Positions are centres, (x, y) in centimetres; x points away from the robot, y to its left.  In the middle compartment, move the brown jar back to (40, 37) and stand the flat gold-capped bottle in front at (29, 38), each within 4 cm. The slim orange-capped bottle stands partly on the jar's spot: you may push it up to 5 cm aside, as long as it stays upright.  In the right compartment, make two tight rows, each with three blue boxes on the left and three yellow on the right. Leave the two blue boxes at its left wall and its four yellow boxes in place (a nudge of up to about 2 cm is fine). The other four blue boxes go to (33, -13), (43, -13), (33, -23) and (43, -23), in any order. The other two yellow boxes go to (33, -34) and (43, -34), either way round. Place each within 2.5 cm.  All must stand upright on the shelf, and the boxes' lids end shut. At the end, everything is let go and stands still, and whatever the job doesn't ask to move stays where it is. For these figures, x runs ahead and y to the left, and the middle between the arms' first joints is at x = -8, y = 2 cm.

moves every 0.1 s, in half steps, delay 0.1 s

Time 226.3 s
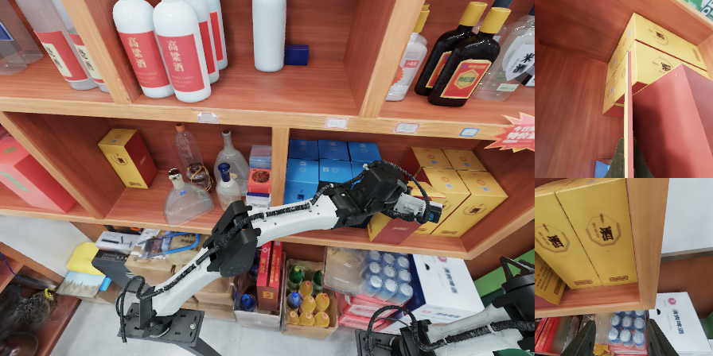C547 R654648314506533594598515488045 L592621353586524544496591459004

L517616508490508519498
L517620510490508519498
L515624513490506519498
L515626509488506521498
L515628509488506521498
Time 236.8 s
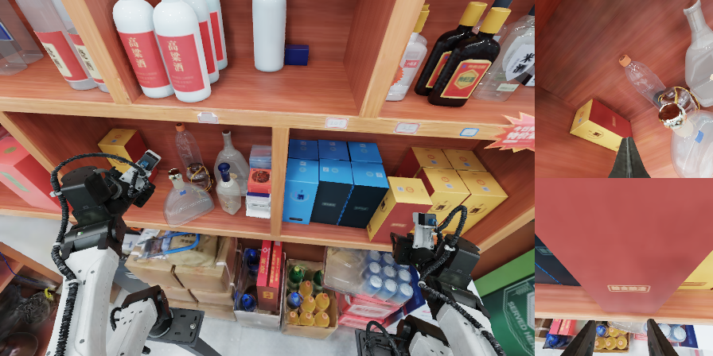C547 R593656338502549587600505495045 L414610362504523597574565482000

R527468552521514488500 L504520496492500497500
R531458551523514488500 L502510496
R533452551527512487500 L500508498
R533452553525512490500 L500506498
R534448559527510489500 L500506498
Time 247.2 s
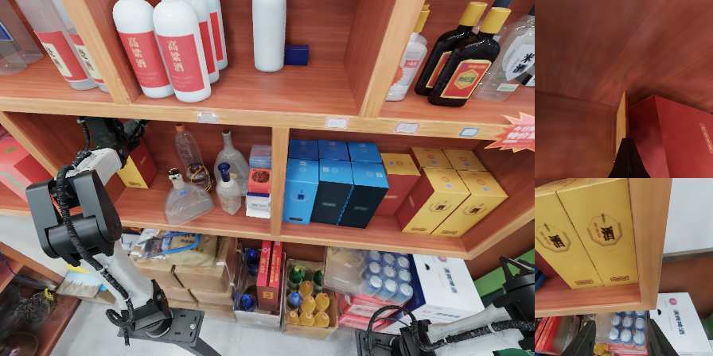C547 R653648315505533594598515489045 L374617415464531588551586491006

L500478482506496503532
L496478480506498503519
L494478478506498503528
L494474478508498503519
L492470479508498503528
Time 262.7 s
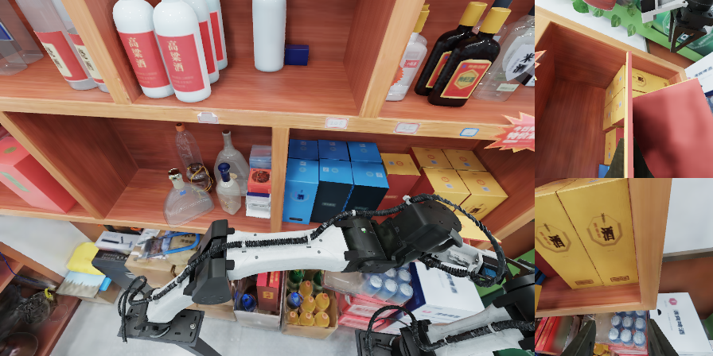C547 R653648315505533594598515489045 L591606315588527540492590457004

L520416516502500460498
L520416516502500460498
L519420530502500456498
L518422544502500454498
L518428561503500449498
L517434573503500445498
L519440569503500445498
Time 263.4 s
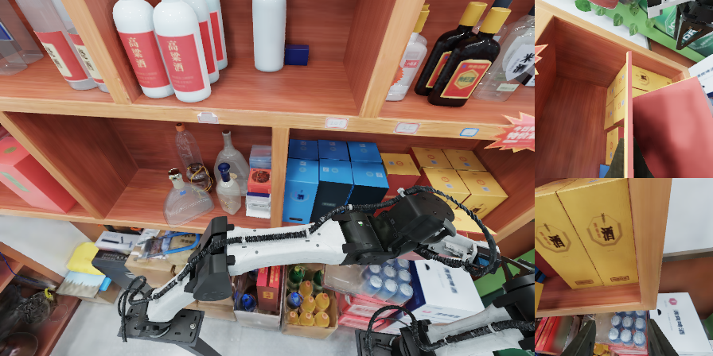C547 R653648315505533594598515489045 L591606321588524540496590456004

L516442559503502447498
L517444551505502451498
L522446544505504453498
L524448538507506453498
L525452534508508455498
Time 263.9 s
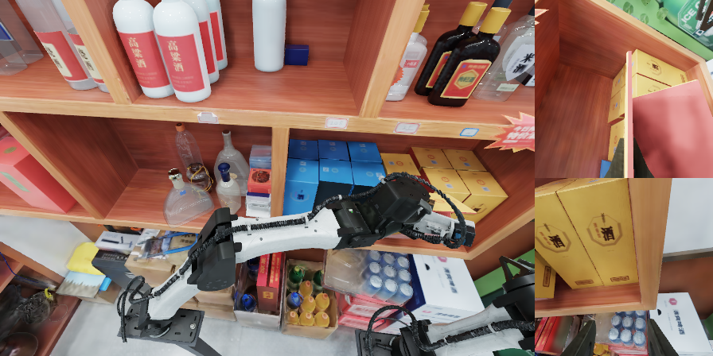C547 R653648315505533594598515489045 L590609333588521543500590456004

L524444520508508455498
L523436508508508457498
L520454500506508463498
L518474496505506469498
L516496496504506476498
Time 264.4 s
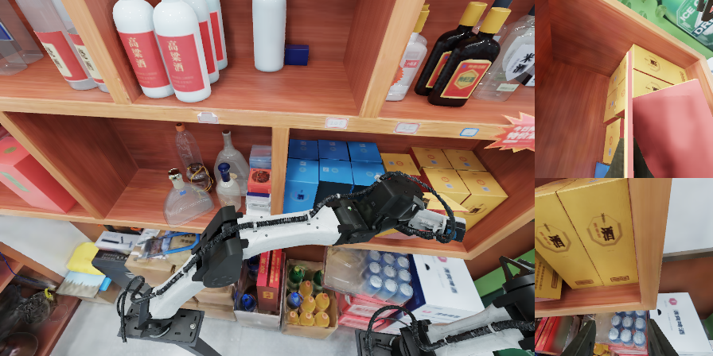C547 R653648315505533594598515489045 L591613335588523541498589455004

L514514497504504480498
L515510513504504482498
L515516531501502486498
L516530543497502492498
L518546557498502498498
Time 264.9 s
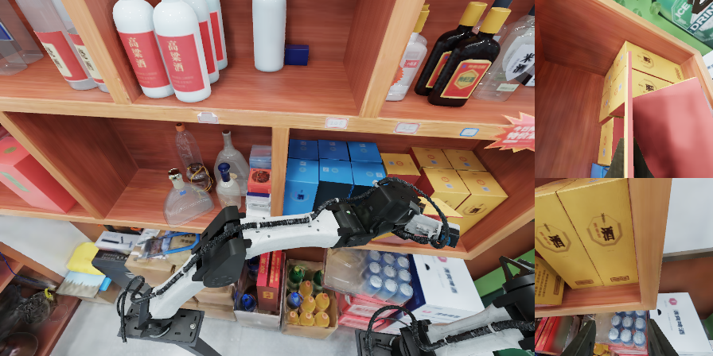C547 R653648315505533594598515489045 L591617336588524541496590457004

L518562565498502502498
L516578565497502508498
L516590559495502511497
L516602557493504515498
L515612553494504517497
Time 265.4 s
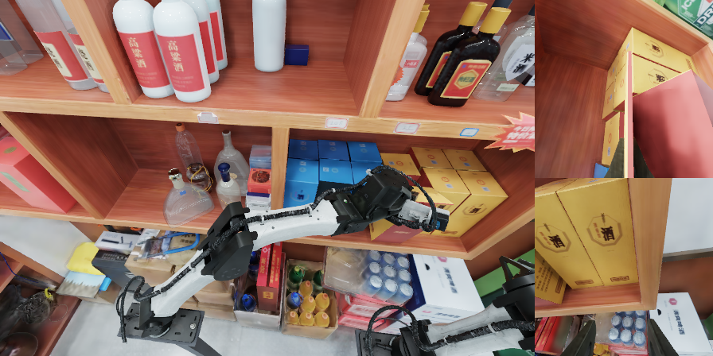C547 R653648315505533594598515489045 L592619346588523542497591459004

L513618549492504517497
L512622543490504517497
L511618529490504517497
L508620525488504519497
L508622521488504519498
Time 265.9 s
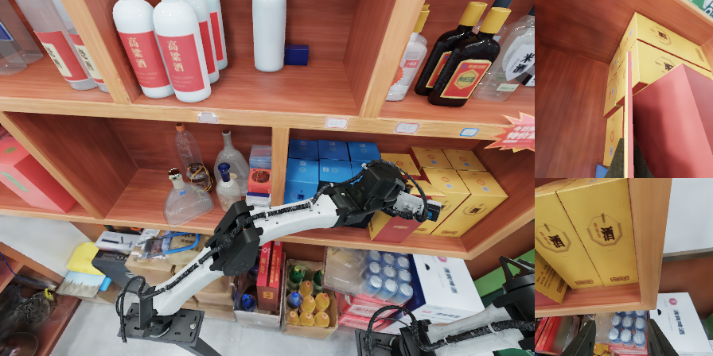C547 R653648315505533594598515489045 L593621354587522544496592460004

L508626521488504521498
L508628523486504521498
L508630523486504521498
L508632523486504521498
L508632517486504521498
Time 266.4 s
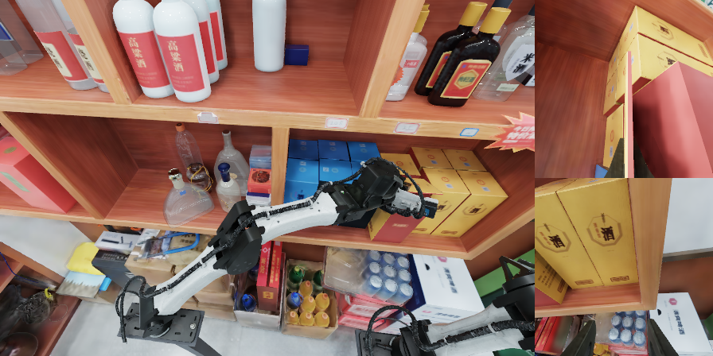C547 R653648315505533594598515489045 L593622357587522544496592461004

L507630513486506521498
L507628507486506521498
L507628505486506521498
L507628505486506521498
L507628505486506521498
L507628505486506521498
L507628505484506522498
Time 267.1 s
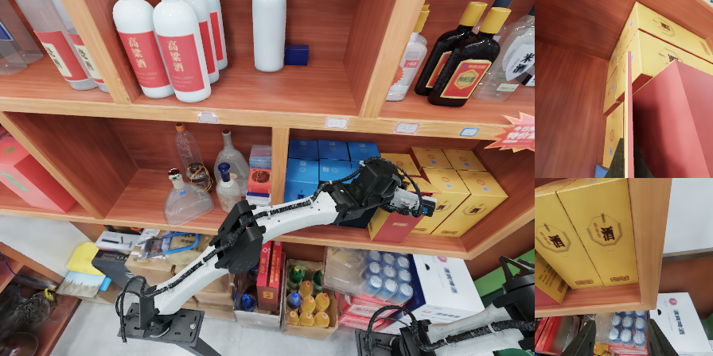C547 R653648315505533594598515489045 L593623358587522544496592461004

L506626503484504522498
L504622502484502522498
L504622502484502522498
L504622502484502522498
L504622502484502522498
L504622500482502522498
L504622502482502522498
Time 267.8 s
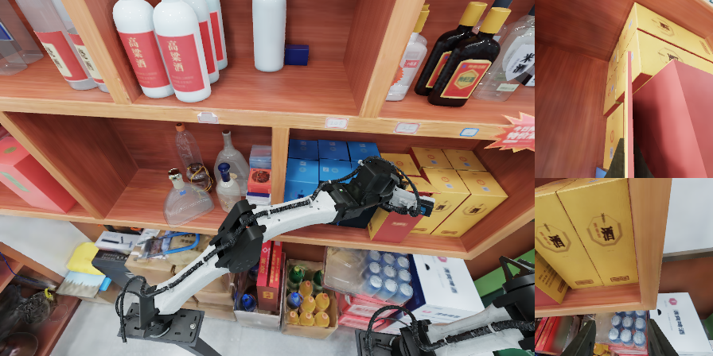C547 R653648315505533594598515489045 L594623358588522542495593463004

L504620500482500522498
L504620500482500522498
L504620498482500522497
L504620498482500522497
L504620498482500522497
L504620498482500522497
L504618498482500522497
L504618496482500522497
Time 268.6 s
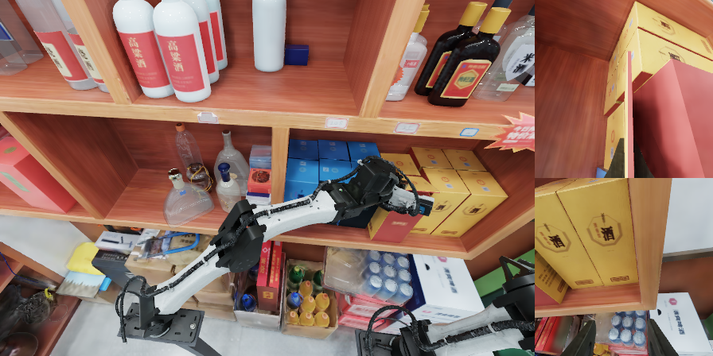C547 R653648315505533594598515489045 L594623360588521543496593463004

L503618494482502522497
L503616492482502522497
L503592494486500517497
L502568498491500513497
L500544500495500509498
L500520502498500504498
L500520502498500504515
L500522502498498504515
L498522504498498504512
L496536502495498511500
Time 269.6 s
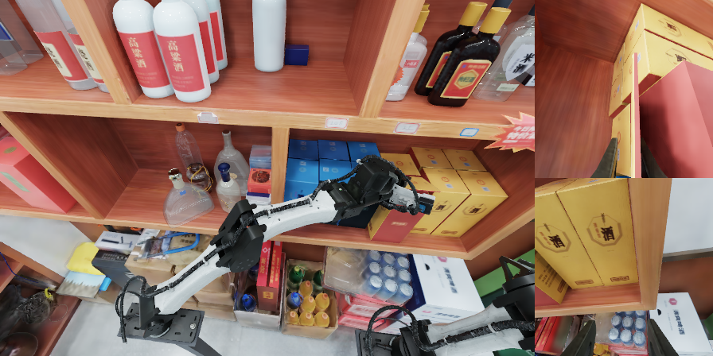C547 R653648315505533594598515489045 L594621360589518543498594465018

L496542502493498513500
L496544502493498513500
L479542494493498515500
L462540486494498517500
R467472515502496480493 L441534474494498519500
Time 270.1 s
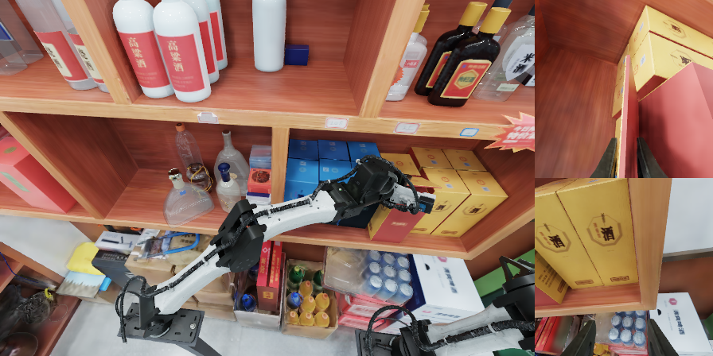C547 R653648315505533594598515489045 L593623359589518542498593465018

R433444531504490459493 L424502467495498513500
R396416544504486439487 L409492457487494507500
R385396555505484423491 L401484451480492502500
R389396557504486419487 L384484439461486494491
R397406552503490423491 L371484432445480489491
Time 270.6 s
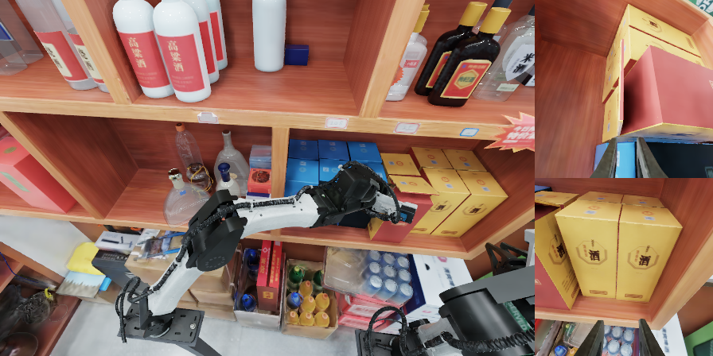C547 R633633322506527596598481499026 L577622352588523542496591459014

R403410552503496425486 L353490430436472486493
R406412549501500426491 L342496427432470485500
R414418545501504428490 L327508440442466486495
R426422541501510432494 L317520460451464491500
R446430547502514438491 L312530484463464496500
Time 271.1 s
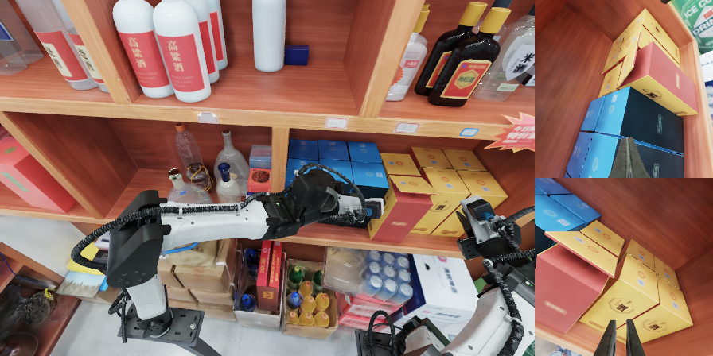C547 R609616332503522598580441511007 L550615342585525546513575436000

R461428554504518441495 L309536501472464501500
R494446579504522457500 L304544511476462504500
R516458601507522471500 L301552515479462508500
R535466611510522481500 L300562513479462512500
R535456609517520484500 L302574513477462516500
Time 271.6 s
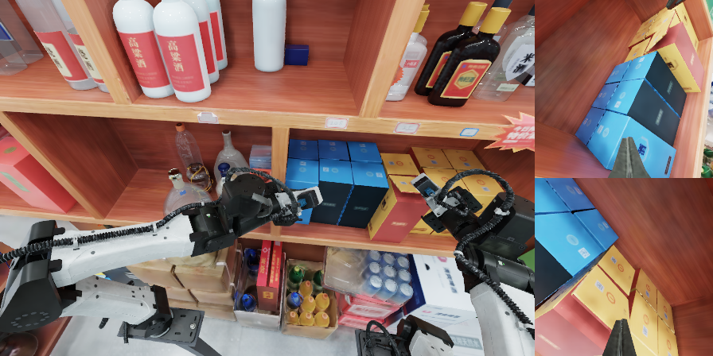C547 R596613348501527596564426521000 L515609342578518560535567434000

R527434568525518484500 L305584515476460518500
R521412534530514483500 L307592517472458521500
R519436506527514489500 L313598520470456521500
R514472497520514498500 L319602520468456521500
R511508489511514505500 L329608519466458521500
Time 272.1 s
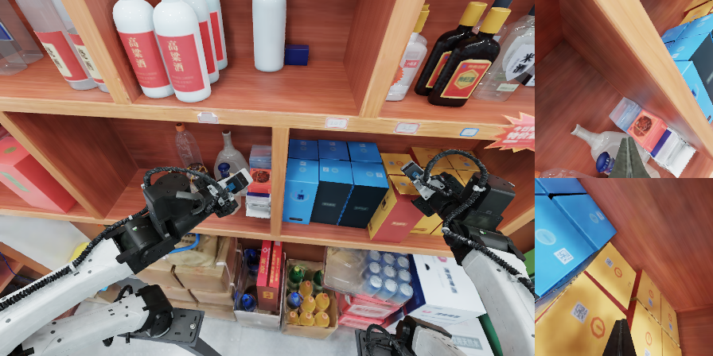C547 R598616359505530595562424520000 L471604351553513584560565453000

R508540481505514512500 L339610516464462520500
R508556479494516517500 L355606514463468516500
R510558479488518521500 L368602511463472512500
R511552487494516517500 L376594510465474507500
R511570487493514513500 L378584510468476503500
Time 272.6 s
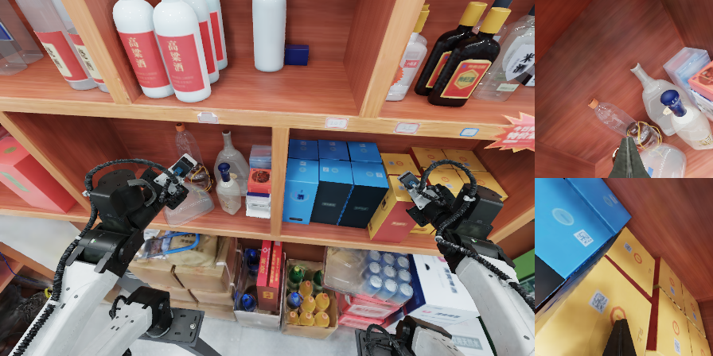C547 R598625356505535593570432522000 L435605359520516597571566475000

R507590487493512509500 L381576512470476499500
R507612489487510509500 L387570517471478495500
R507606487483510510500 L439558510477492494500
R505608485475510510500 L486542499483502494500
R504582476470514523500 L517534492487510495500
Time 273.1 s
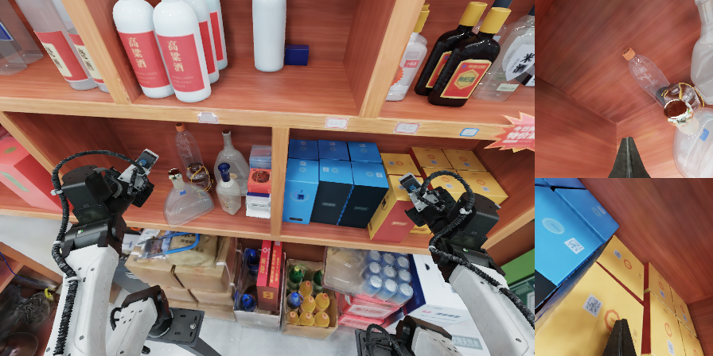C547 R598623356507522597568428512000 L412611363500524597575564484000

R505552467467516535500 L519530490489508495500
R502538434469522553514 L515534490487506495500
R497524408474526567510 L515536490487504493500
R494550392481530576522 L513536489487504493500
R488574399486530582514 L513536489487504493500
